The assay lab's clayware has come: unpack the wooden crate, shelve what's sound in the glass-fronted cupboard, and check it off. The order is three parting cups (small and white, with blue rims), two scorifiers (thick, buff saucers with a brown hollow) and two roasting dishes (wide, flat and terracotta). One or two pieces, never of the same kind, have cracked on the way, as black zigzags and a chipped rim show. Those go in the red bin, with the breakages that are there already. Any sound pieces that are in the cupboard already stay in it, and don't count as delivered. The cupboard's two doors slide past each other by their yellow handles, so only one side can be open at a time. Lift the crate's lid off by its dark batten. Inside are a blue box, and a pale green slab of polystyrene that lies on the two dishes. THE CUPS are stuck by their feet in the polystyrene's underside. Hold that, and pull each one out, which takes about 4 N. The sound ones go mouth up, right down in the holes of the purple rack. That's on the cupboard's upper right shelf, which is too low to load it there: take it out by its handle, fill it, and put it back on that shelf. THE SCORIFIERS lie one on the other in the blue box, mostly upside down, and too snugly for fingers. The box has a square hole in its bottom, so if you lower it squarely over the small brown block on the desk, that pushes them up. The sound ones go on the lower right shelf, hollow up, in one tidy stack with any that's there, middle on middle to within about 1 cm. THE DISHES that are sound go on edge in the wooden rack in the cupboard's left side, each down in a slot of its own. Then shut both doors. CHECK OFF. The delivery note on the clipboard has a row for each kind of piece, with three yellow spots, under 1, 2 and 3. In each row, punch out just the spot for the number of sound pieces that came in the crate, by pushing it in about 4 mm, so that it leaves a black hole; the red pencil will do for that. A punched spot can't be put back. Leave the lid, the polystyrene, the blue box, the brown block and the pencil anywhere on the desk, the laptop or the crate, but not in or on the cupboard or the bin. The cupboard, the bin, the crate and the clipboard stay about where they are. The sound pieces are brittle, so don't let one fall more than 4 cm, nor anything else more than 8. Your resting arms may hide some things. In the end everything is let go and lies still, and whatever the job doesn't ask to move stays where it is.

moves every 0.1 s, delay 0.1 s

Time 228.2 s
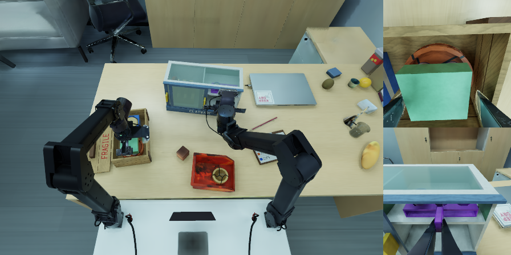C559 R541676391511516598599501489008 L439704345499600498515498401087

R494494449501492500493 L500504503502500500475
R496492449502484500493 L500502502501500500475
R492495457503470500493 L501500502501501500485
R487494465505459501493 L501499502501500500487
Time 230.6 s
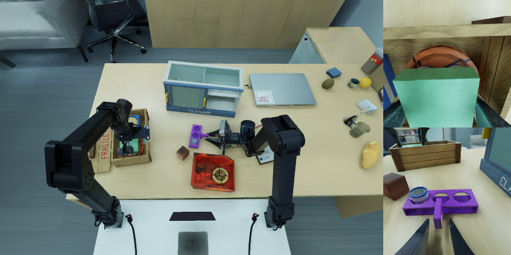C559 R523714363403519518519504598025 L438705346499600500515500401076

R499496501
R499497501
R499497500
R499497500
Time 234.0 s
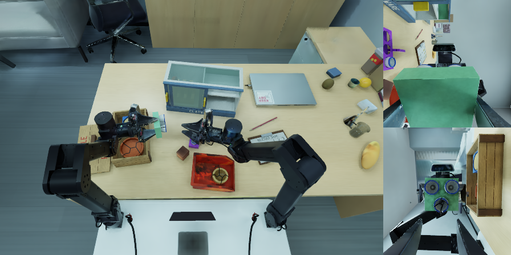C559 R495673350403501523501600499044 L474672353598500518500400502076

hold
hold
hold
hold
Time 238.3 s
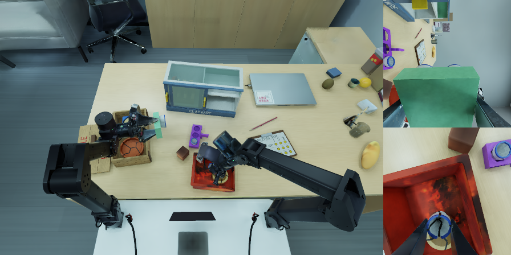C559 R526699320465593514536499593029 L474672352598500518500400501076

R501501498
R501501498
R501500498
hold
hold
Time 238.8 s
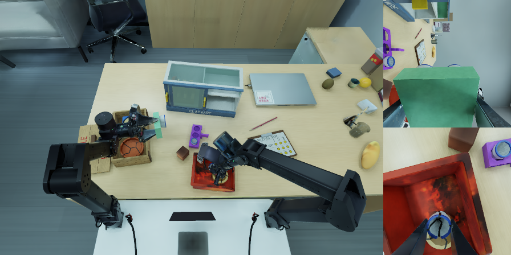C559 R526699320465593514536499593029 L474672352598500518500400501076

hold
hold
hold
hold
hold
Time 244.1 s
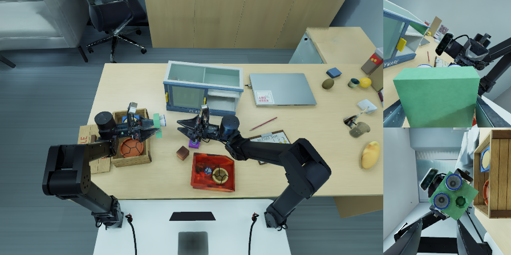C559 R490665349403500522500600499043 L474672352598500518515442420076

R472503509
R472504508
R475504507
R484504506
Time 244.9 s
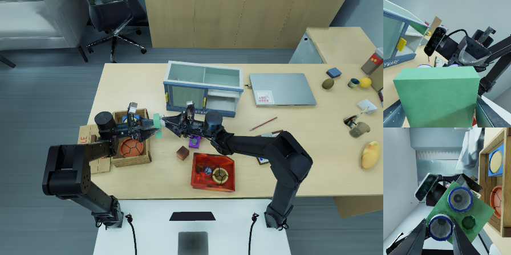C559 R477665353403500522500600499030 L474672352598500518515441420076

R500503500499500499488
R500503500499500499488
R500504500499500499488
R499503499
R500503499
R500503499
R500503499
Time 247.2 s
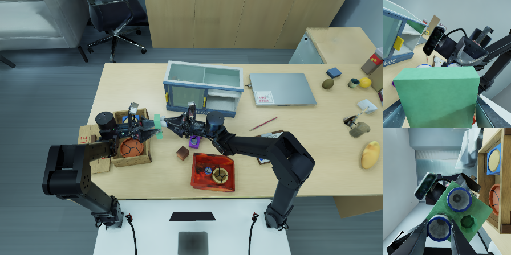C559 R482668353403505522504600497030 L474672352598500518515442420076

R527515508511494478490
R525517509516491471490
R524525509518489463490
R525532509518489459490
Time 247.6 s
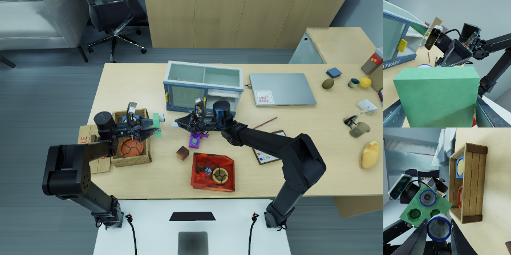C559 R492677358408536517538592512030 L474672353598500518515442420076

R527535510519488457490
R528538512519488457490
R528538513519488456490
R526534514519488457490
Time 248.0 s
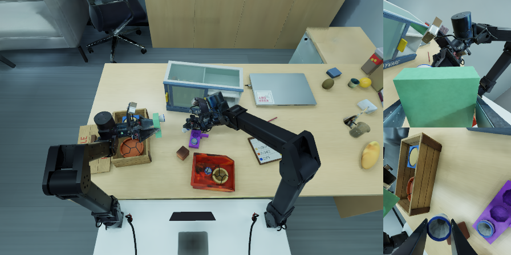C559 R502692361437576517576554537030 L474672353598500518515442420076

R524529515518489460490
R523526515517490464490
R517517514513493474490
R510509513510496483490
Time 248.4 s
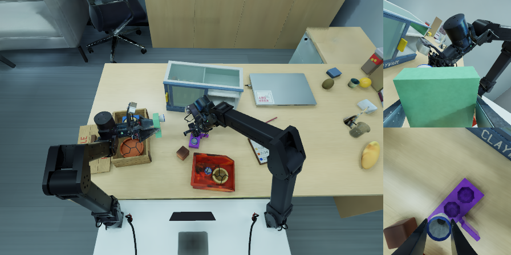C559 R511703363475593526583508555030 L474672353598500518515442420076

R503500511507499493490
R499495509505500499490
R497494508504500502490
R497494508503501502490
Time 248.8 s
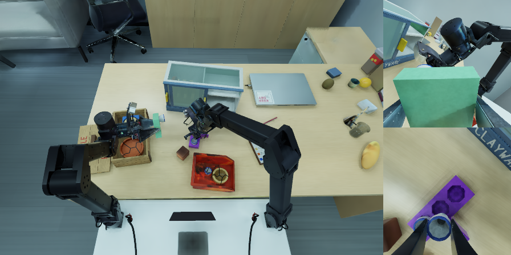C559 R512705364480594528582500557030 L474672353598500518515442420076

R497494508503501502490
R497494508503501502490
R498495507503501502490
R498496505
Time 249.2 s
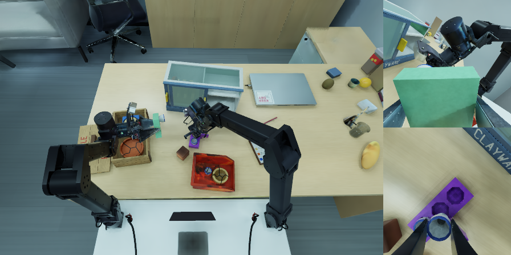C559 R511704365480593530582500557030 L474672353598500518515442420076

R499498503
R499498501
hold
hold
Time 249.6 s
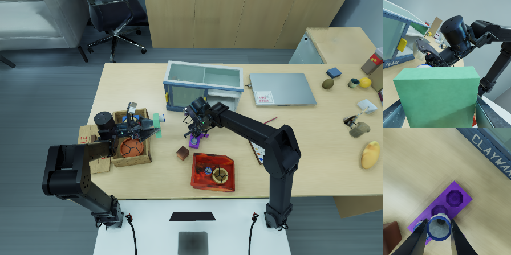C559 R511704366479593531582500557030 L474672353598500518515442420076

R499501500500500501490
R498503501499500502490
R497509500499500504490
R497516499498500504490
R498520498498500503490
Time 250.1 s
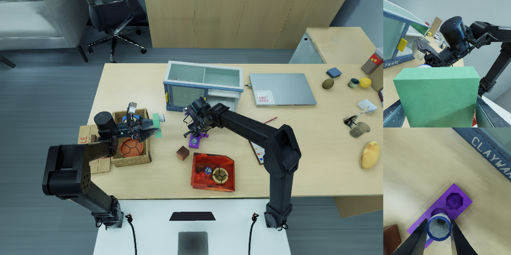C559 R511706367477592531583502556030 L474672353598500518515442420076

R498520499
R499516499
R499512499
R499507499499500500514
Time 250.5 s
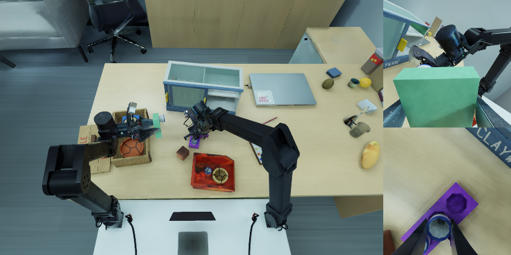C559 R510710367476592531583503556030 L474672353598500518515442420076

R499506498499500500510
R500505498499499500506
R499504497
R500504497
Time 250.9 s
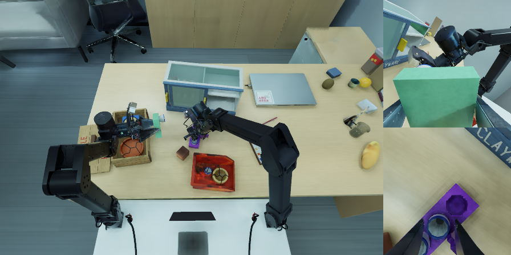C559 R510711367475592531583503556039 L474672353598500518515442420076

R500504497
R500504498
R500503498
R500501499
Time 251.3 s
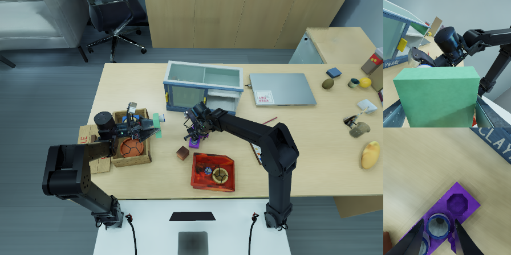C559 R510712366475592530583504556039 L474672353598500518515442420076

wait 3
R500496500
R500493500
R497483499498502505500
R495475498496503509500
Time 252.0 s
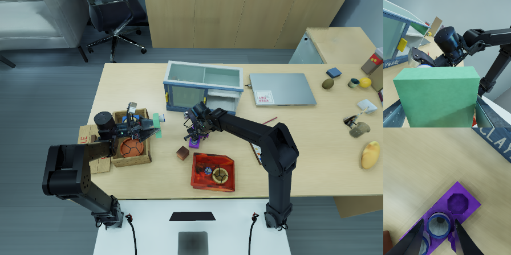C559 R510711366474592529582505556039 L474672353598500518515442420076

R490467496492505521506
R486464493489507529506
R482463491486509538500
R478463491485510542500
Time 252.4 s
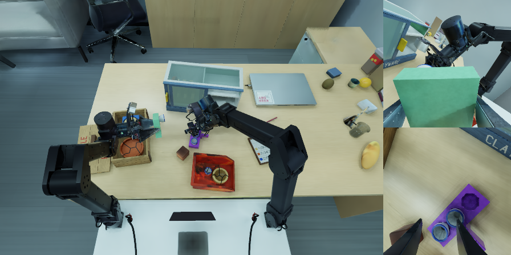C559 R506699364449583521580538546044 L474672353598500518515442420076

R475461490484510545500
R475458492484510545500
R476456493484510546500
R477454494484510546500
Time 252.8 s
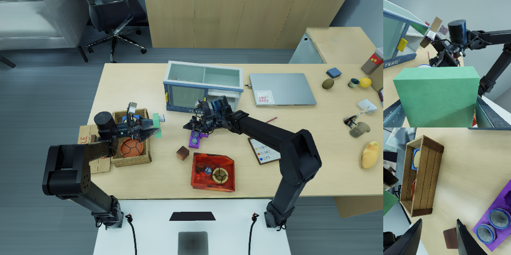C559 R498688360415550515552583522044 L474672353598500518515442420076

R479455494486510543500
R481455495488509540500
R486465497491506530500
R492476499494505521500
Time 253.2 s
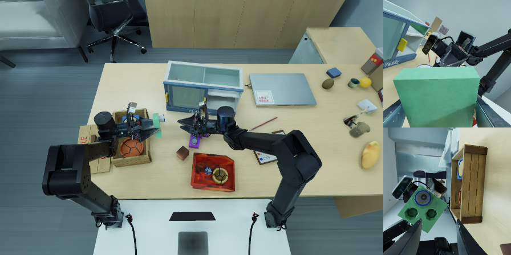C559 R491675357402510519510599501044 L474672353598500518515442420076

R497485501497503511500
R500492501499502505500
R501496502
R501498502
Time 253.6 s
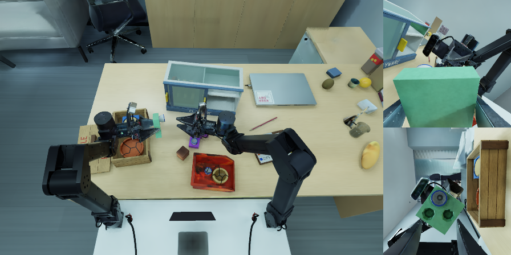C559 R490672357402502521502600498044 L474672353598500518515442420076

R501498502
R501497502
R501498501
hold
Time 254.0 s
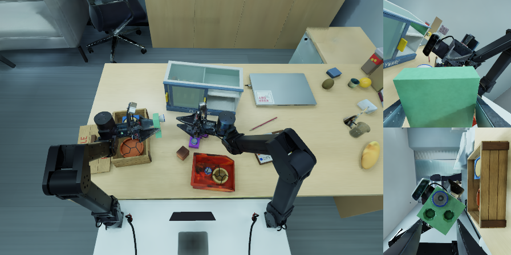C559 R490672357402502522501600498044 L474672353598500518515442420076

hold
hold
R494499502
R489499504
R478499508
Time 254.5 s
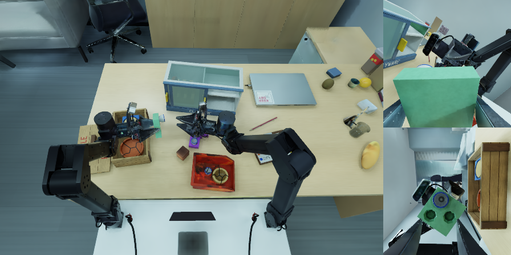C559 R489671358403501522500600499044 L474672353598500518515442420076

R470501510
R470503509
R473503507
R483503506
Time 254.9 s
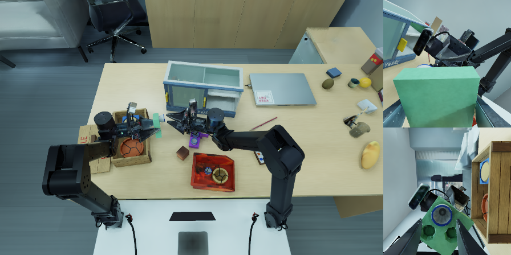C559 R478671361402501522500600499044 L474672353598500518515442420076

R489502503
R495502502499500500473
R497502500499500500473
R498502500500500500484
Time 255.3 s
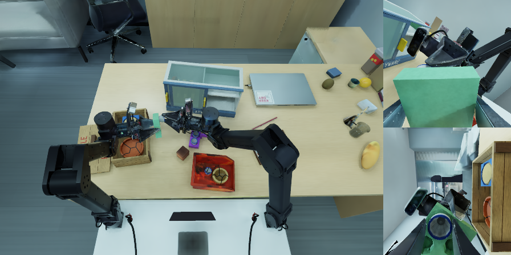C559 R476672362403501522500600498029 L474672353598500518515442420076

R499501500500500499488
R499501500500500499488
R499501500500500499488
hold
hold
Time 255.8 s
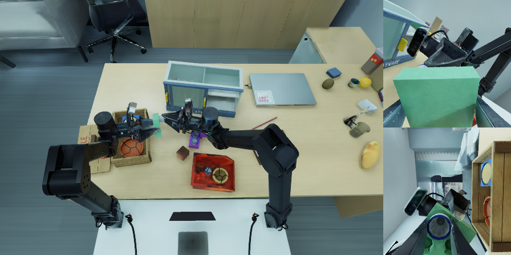C559 R476672362403501523501600498029 L474672353598500518515441420076

hold
R501501500
R504501500
R512501501
R520502502500499499490
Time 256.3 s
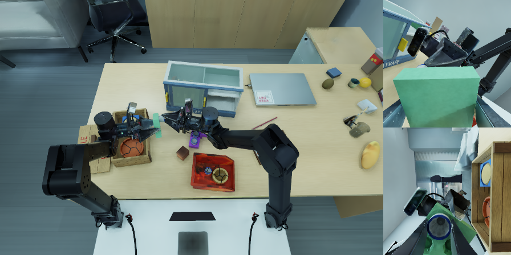C559 R476672361403501522501600498029 L474672352598500518514441420076

R528507506503498489490
R534512510505498480490 L498499503
R533517509509495467490 L500499502
R532522509512493458490
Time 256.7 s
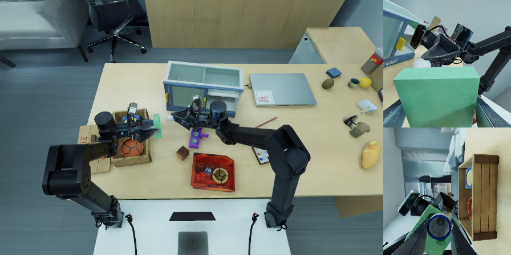C559 R488675366405522522523597504029 L474672352598500517514441420076

R533529507513491451490
R535534507513491448490
R536538508512491447490
R537542508512492447490
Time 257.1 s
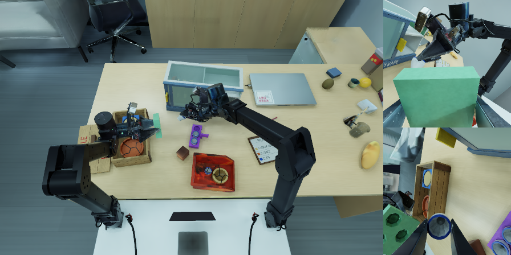C559 R499683371432569524573563526029 L474672352598500518515442420076

R536546508511493450490
R534547510511493453490
R526538509508495466490
R519526507506497477490
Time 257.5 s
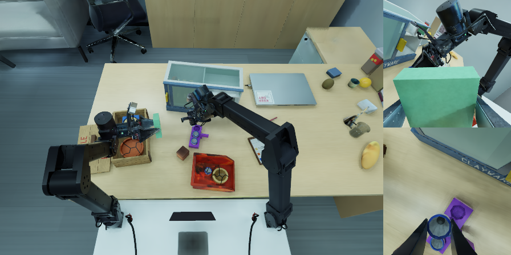C559 R510700374477592531591510540029 L474672352598500518515442420076

R510510506504499489490
R504504504502500496490
hold
hold
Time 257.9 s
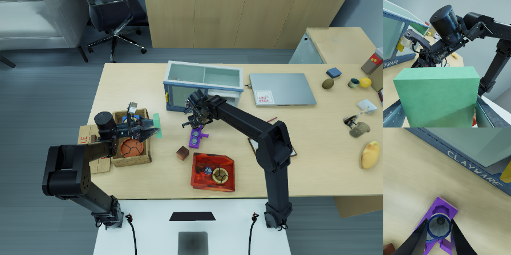C559 R512703375485593534591499541029 L474672352598500518515442420076

hold
R500502501
R500504500499501502490
R500511499498501503490
R500517498497501503490
R499520499498500503490
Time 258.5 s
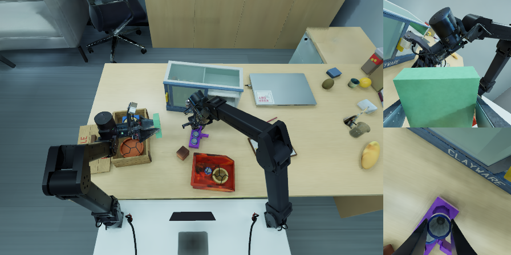C559 R512706375484593533591501541029 L474672352598500518515441420076

R499520500
R499514500
R499510500
R499505501500501501514
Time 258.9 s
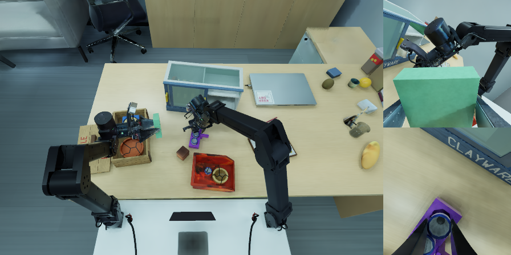C559 R512711374483593532591503541029 L474672352598500518515441420076

R499503500500501501510
R500502499499501501507
hold
hold
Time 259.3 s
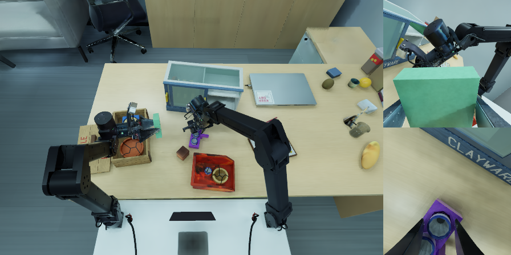C559 R512711375483593532591503541039 L474672352598500518515441420076

hold
R500497500 L504504501499500506490
R500494500 L509508501498500511490
R503486498503496503500 L520521499496500525490
R506480495506492507500 L527532498494500536490
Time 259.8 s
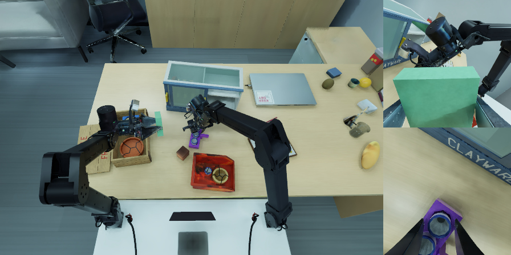C559 R513710374482593532591504542039 L478673355597514519523442422076

R512475493513484514491 L529537497493501546490
R516474493520477520491 L527539499493501550490
R520480491525471525495 L514541508492500552490
R518482490528468528500 L500540514492499552490
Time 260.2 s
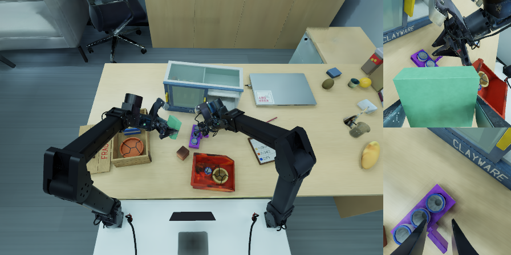C559 R521704369454580539577514562031 L490684357572568513553458426076

R518488487529466530500 L484539522491499552490
R518492486530465530500 L476536525491500551490
R517496485529467528500 L474538520492500544490
R516500484528469525500 L476539514493500537490
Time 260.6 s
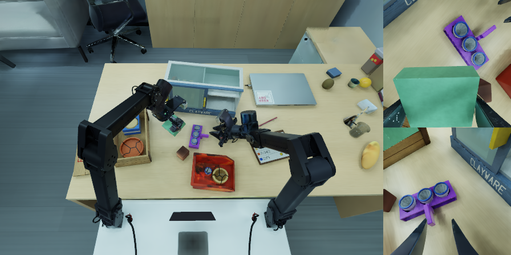C559 R531705365416544533543515589031 L484698368520598505570489430076

R511499486522476519500 L484541506494500523490
R507497489516483513500 L490542502497500512490
R502495493510491507500 L495536499498500504490
R500496496505495503500 L499531500
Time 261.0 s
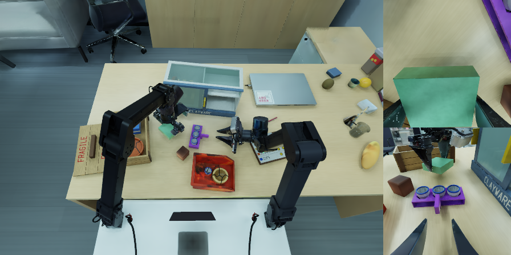C559 R535706362404522520521503598031 L480712369500600500571500430076

R499497497502497502500 L499520500
R499499497 L499512499
R499500498 L499506498499500501514
R499499498 L498504497499500501513
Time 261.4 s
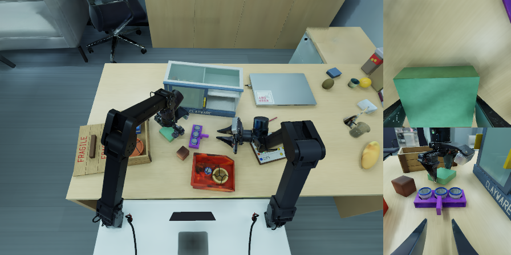C559 R534705362404520518519502598031 L480717370500600500571500430077

L498503496499500501510
L498503497
L499501497
L499501497
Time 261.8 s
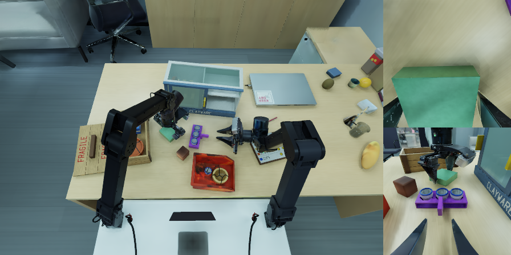C559 R534705361404520518518502598031 L480717370500600500571500430087

L499501497
L498501498
hold
hold
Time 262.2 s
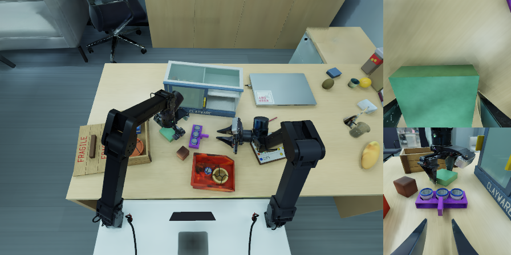C559 R534705361403520517518502598031 L480718369500600499571500430087

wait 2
R498506500 L500495500
R496512500 L500490500
R487519501 L495476502500497500500
R480521503500501499500 L491464503500494500500
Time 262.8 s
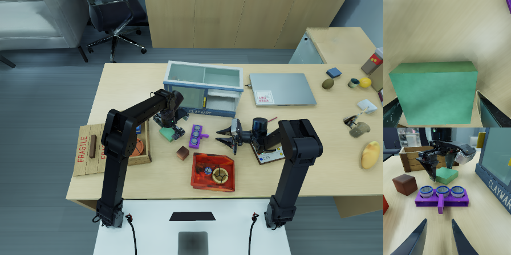C559 R532709361403519516517502598031 L480715369499600498571500430087

R475515506 L478453505500487500500
R475507509 L467450506500481500500
R482501509 L454453508500473500500
R489500506 L449457508500469500500
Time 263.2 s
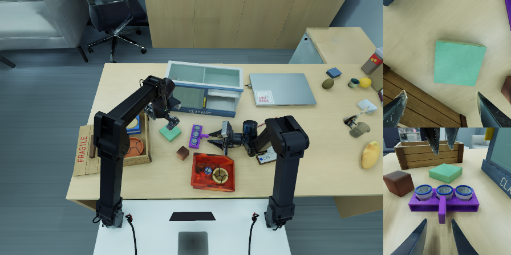C559 R523713362403520516517502599031 L468697372499600500585500448087

R496500505500502500470 L443471509499465500500
R499501504500502500470 L440482510499463500500
R500501503500502500483 L444497509499464500500
R500501502500502499493 L451505509500467499500
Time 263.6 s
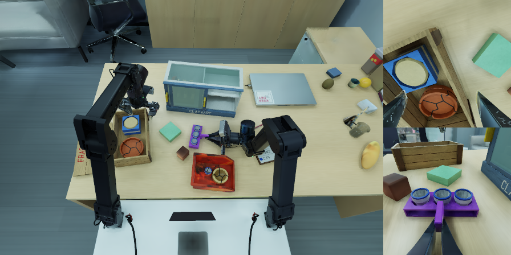C559 R522713363403519517518502598008 L445689375498600499600501491087

R500501502500502499493 L467508507500477499500
R500501502500501499493 L480508507501485499500
L493506504501493499500
L499504502500497499500
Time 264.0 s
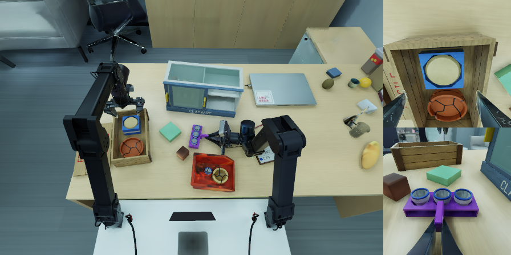C559 R522713363403519517518501598008 L435692376499600499599502514087

L501502502
L502501502
L502501502
L501501501
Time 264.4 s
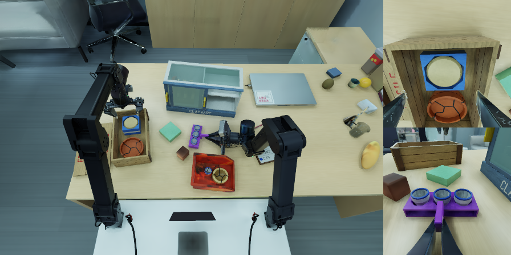C559 R522713363403520517518502598008 L435692376499600499599501514087

hold
hold
hold
R500496500
R500492500
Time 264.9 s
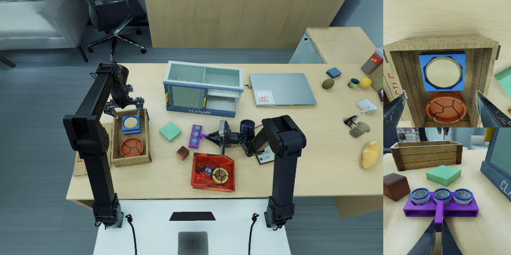C559 R522713363404520518518502598008 L435692376499600499599501514087

R503476502500508501493
R505462503502515502493
R509446510505528503493
R512440515507538503493
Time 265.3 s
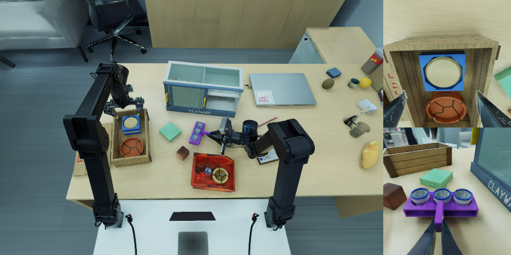C559 R525703364410522537539504592008 L435692376499600499599501514087

R517445518507547503493
R520453519507551504493
R523460519506553504493
R525463518506553504493
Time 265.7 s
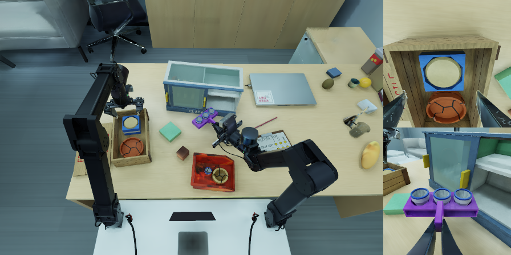C559 R530688369447519583584500554008 L435692376499600499599501514087

R525464517506551503493
R524464515506548504493
R518471510506536504493
R513481506504525503493
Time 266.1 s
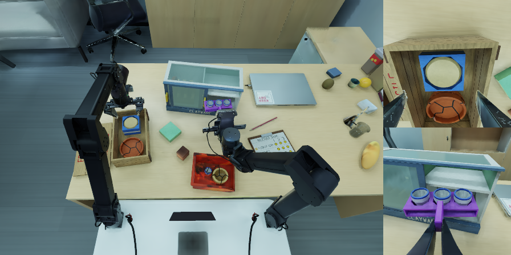C559 R537678375502514599600499498008 L435692376499600499599501514087

R507489503503512502493
R501491502503504503493
R498492502503501503493
R497492502503500503493
